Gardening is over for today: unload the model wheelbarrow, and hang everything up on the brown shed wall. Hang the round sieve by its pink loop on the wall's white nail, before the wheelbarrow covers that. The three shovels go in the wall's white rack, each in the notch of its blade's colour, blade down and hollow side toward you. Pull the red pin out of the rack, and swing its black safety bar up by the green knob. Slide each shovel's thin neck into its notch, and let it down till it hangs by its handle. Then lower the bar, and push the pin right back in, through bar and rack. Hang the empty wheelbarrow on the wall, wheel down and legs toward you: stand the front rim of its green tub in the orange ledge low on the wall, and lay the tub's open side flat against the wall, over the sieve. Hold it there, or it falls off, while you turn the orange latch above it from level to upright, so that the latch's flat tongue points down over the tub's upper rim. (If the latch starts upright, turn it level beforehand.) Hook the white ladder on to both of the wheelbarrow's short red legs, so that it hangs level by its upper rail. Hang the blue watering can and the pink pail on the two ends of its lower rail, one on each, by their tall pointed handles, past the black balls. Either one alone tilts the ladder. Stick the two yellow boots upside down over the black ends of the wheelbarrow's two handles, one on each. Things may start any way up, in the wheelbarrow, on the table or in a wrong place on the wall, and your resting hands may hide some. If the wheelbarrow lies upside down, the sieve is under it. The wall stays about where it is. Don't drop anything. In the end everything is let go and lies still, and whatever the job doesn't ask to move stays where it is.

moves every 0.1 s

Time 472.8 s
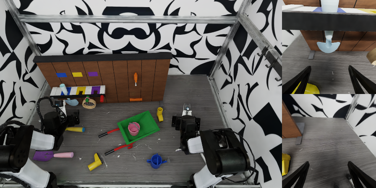C551 R562698380521545587598486484096 L405696382496541591600496506096

L496480493501508500489
L493460486501517501489
L491445483502524501485
L498442485502530502491
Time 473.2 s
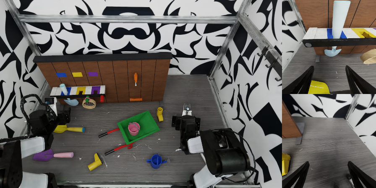C551 R562698380521545587598486484096 L398682379504536593600498497079

L507457491498535501488
L511470492495537500492
L512476496495538500488
L511476499496538499492
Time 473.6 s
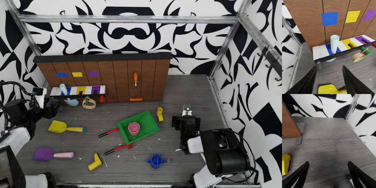C551 R562698380521545587598486484096 L395668380528535589595501470064

L510480506497538499486
L509482509498537498490
L514491508499529497489
L519498503499521496494
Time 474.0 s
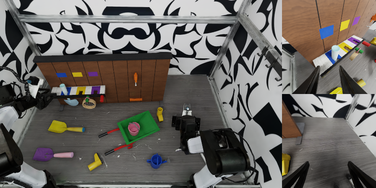C551 R562698380521545587598486484096 L393663386551537577583502444048

L521502498499515496500
L517499500500511497500
L514496504501509497500
L512495505501507497500
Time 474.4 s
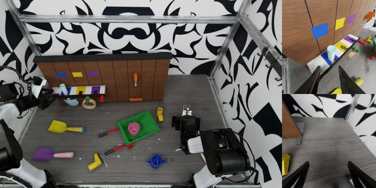C551 R562698380521545587598486484096 L396665387557537573579500438046

L511495506501507497500
L511495507501506497500
L509495505501506498500
L508495502501505498500
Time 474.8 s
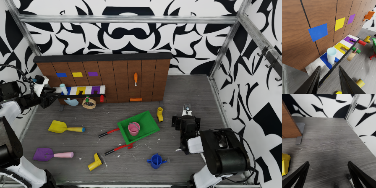C551 R562698380521545587598486484096 L397665389559537571577500436046

L506494500501504498500
L506494499501504497500
L506494499500504497500
L506494499500504497500
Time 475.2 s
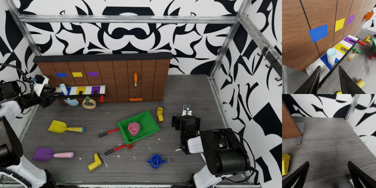C551 R562698380521545587598486484096 L398664389560537571576500435046

L506495499500503498500
L505498498500502498500
L503501498
hold
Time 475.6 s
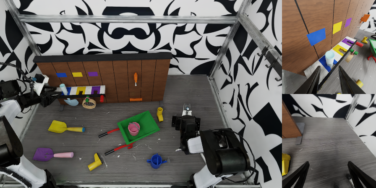C551 R562698380521545587598486484096 L399663389562535570575499434046

hold
hold
hold
hold
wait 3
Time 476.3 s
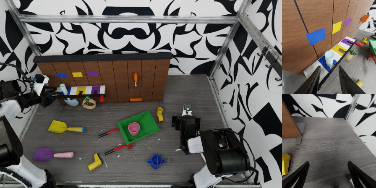C551 R562698380521545587598486484096 L399663389563535570575499433046

hold
hold
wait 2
L505501506
L509503510501500501500
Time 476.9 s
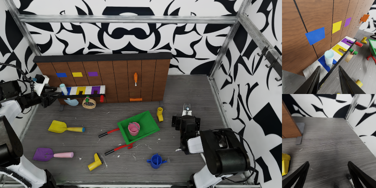C551 R562698380521545587598486484096 L400664389563535569574499433046

L511504513
L509506513
L504507512500498501494
L502508511499497501494
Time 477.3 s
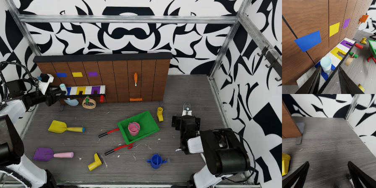C551 R562698380521545587598486484096 L404664392564534569573500432042

L502507511499497501500
L502507512
L502507511
L501507510
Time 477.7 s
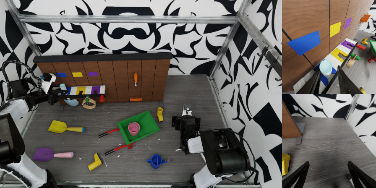C551 R562698380521545587598486484096 L406665394564534569573499432041

L499505508500498502495
L498504506500498502495
L497504505
L497504504
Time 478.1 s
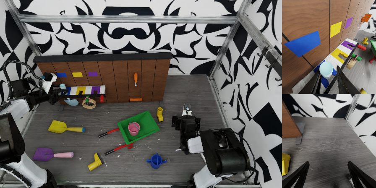C551 R562698380521545587598486484096 L406665394564534569573500432036

L497504504
L498503504
L499502503500499501479
L499500502500499500479
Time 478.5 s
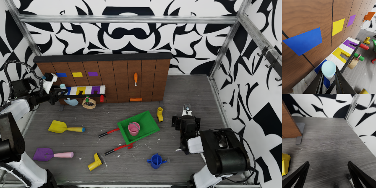C551 R562698380521545587598486484096 L405667395563535570574500433026

L500499501500500500488
L500499500500500500492
L500499500500500500492
L500499500500500500492
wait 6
L499498501498498500490
L498497502496496499490
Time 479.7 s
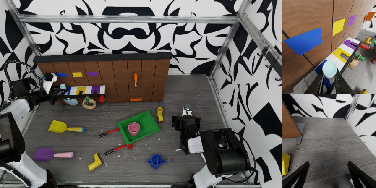C551 R562698380521545587598486484096 L405667395562536570575500433024

L497496504496492499490
L495494505496489500490
L494492506496484501490
L493490506498480503490
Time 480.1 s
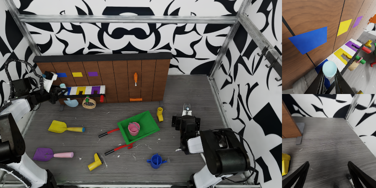C551 R562698380521545587598486484096 L405667396557540572580493441024

L492489506501477504490
L491488506503476504490
L490488505504475504490
L489489504505474503490
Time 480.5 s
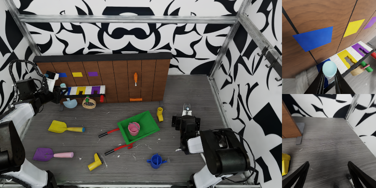C551 R562698380521545587598486484096 L405667397539544581591495459024

L489489504505474503490
L488489503505474503490
L488489502504473503490
L488489501504473503490
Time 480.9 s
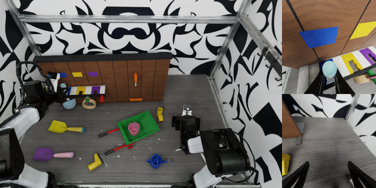C551 R562698380521545587598486484096 L404667398519545587598498480024

L488490500505473503490
L487490499505473502490
L487490498505474502490
L487490498505474502490
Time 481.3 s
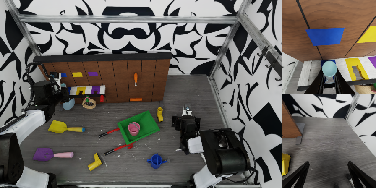C551 R562698380521545587598486484096 L404667398498546589600501502024

L488490497505474502490
L488490496505473502490
L488490496505473502490
L488491496504474502490
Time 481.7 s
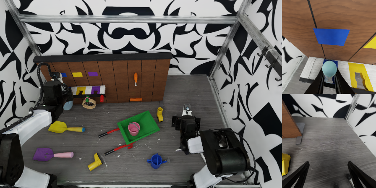C551 R562698380521545587598486484096 L403667399477544587597503524024

L489492495503474502490
L489492495502474502490
L489492494502473502490
L490491495503473502490
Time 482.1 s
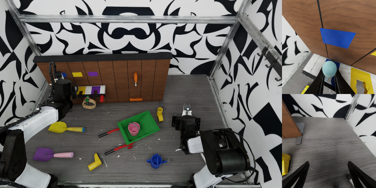C551 R562698380521545587598486484096 L402667399458543580589505545024

L490493494504474502490
L491494493504474502490
L492495493505477502490
L494496494505479501490
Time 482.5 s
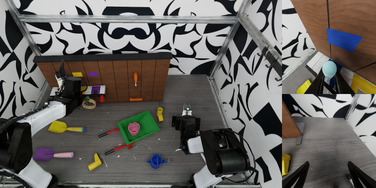C551 R562698380521545587598486484096 L401666399441540570578505563024

L495497495505482501490
L496497496505485501490
L497498497504490501490
L498500498503493501490
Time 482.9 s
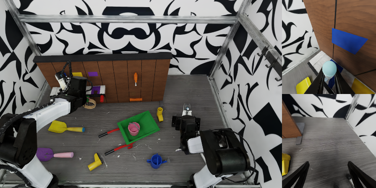C551 R562698380521545587598486484096 L400666399432537564570503572024

L499500499502496501490
L499499499501497501490
hold
hold
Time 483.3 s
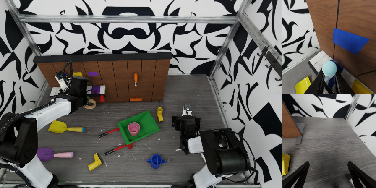C551 R562698380521545587598486484096 L400666398431536563568502573024

L499499499500498501521
L499499499500498501521
L499499499500499501515
L497499498
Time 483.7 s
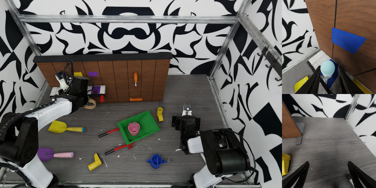C551 R562698380521545587598486484096 L401666399431536563568502573044

L496499498
L497499498
L497499499
L498500499
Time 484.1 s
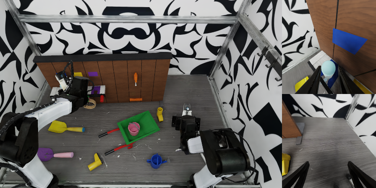C551 R562698380521545587598486484096 L401666399431535563568502574044

L506497491500507501500
L515493482500516501500
L515491479500523500500
L516484484502528498500
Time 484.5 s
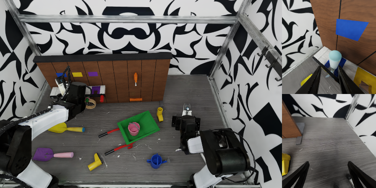C551 R562698380521545587598486484096 L402667392437537569575506566044

L513483495504531498500
L511489500503533498500
L508494502502533499500
L509494504502535499500
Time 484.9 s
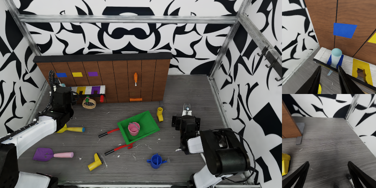C551 R562698380521545587598486484096 L401665389457538582589504545044

L512492505503536499500
L513491505504537500500
L515491504504538500500
L516491503504539500500
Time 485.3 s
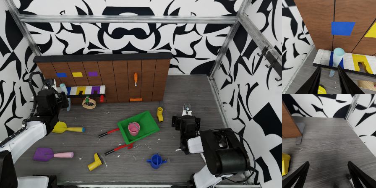C551 R562698380521545587598486484096 L399666388479540589598503521044

L517490503505540500500
L518490502505540499500
L519489502506540499500
L519489503506540500500
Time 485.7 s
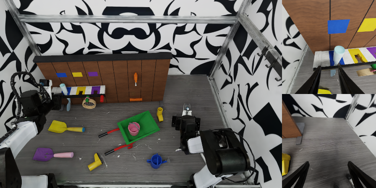C551 R562698380521545587598486484096 L397667388506541591600500494044

L518488504506540500500
L518487502505540500500
L518488501505540499500
L518491500504540499500
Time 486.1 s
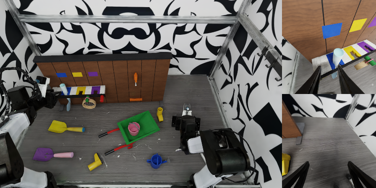C551 R562698380521545587598486484096 L396665391532539586594500465044

L518493498504540498500
L517495496503539498500
L518495492504530497500
L518495488503521496500
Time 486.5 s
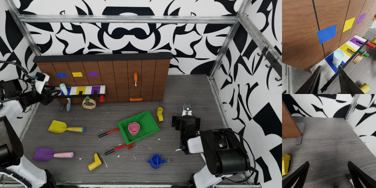C551 R562698380521545587598486484096 L396665393554540574581501441044

L518495486503514496500
L514493490503510496500
L510491493504508496500
L509491495504507496500
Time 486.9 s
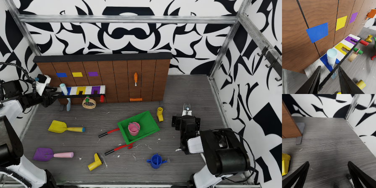C551 R562698380521545587598486484096 L399665390559539571577500436044

L508491496503506496500
L505493497503504497500
L503494498502503498500
L501496500
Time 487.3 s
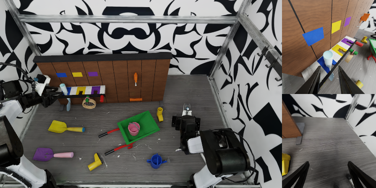C551 R562698380521545587598486484096 L400664389563536569574500433044

L500498500
hold
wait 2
L503502506
L507502510501499500500
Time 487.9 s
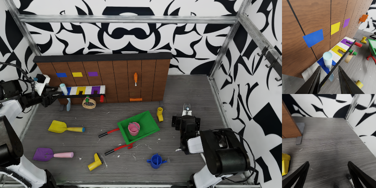C551 R562698380521545587598486484096 L400663389563535569574500432044

L508503513
L507504514
L506507513
L504509512
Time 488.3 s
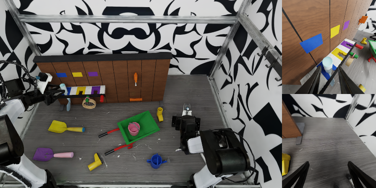C551 R562698380521545587598486484096 L403662392565533569573501431044

L504509512499497501500
L504509512499497501500
L504509511499497501500
L502509509498497501492
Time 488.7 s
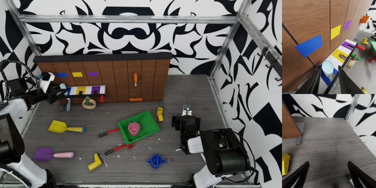C551 R562698380521545587598486484096 L405663394565532569572502431042

L500508507498497501492
L499508505498497501495
L499507505498497501500
L499506505498497501500
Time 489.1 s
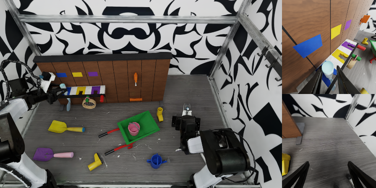C551 R562698380521545587598486484096 L405664394564533569573502431036

L499506505498497501500
L499505504499498501479
L499503503499498501479
L499502501500499500488
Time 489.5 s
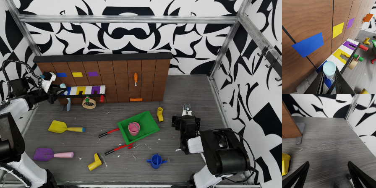C551 R562698380521545587598486484096 L405665395563534570574501432024

L499502501500499500491
L500502501500499501491
L500502501501500501491
hold
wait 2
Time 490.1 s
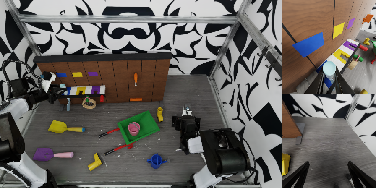C551 R562698380521545587598486484096 L405665395563534570574500433024

hold
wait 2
L499500501498498501490
L499499502495495500490
L498497503494492500490
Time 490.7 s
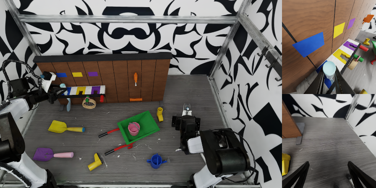C551 R562698380521545587598486484096 L405665396563534570575499434024

L498495504494488500490
L496493505495484501490
L495491505496480502490
L494490505499478502490
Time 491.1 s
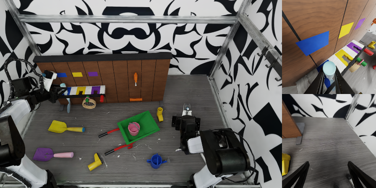C551 R562698380521545587598486484096 L404665397552540575583495445024

L493488505501476503490
L492489504502476502490
L491489504503475502490
L491489503503475502490
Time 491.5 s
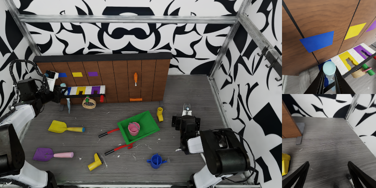C551 R562698380521545587598486484096 L404666397533543584593497464024

L490489502503474501490
L490489501503474501490
L489490501503474501490
L490490500503475501490
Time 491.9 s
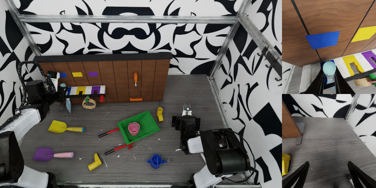C551 R562698380521545587598486484096 L404666398512544589599500486024

L489490499503475501490
L489490499504475501490
L490490498504475501490
L490490497504475500490
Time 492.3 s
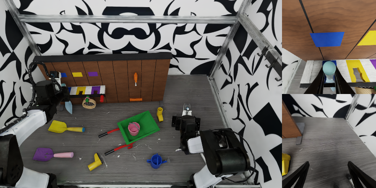C551 R562698380521545587598486484096 L403666398491544589600503508024

L490490497504474500490
L490490497504475500490
L490491496503475500490
L490491496502475500490
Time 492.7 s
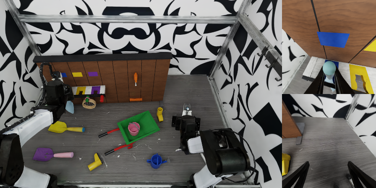C551 R562698380521545587598486484096 L402666398471542586595505530024

L491491496501475500490
L491491495502475500490
L491490495503475500490
L491492494503475500490
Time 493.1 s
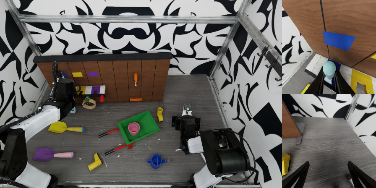C551 R562698380521545587598486484096 L401665399452541578586507550024

L492493494503475500490
L493494495504477500490
L494495495504479500490
L495495496505483499490
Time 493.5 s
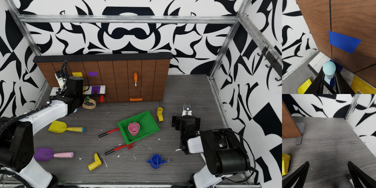C551 R562698380521545587598486484096 L401665398436537567574506567024

L496496498504487499490
L498497499504491499490
L499498500503494499490
L499498500502497498490
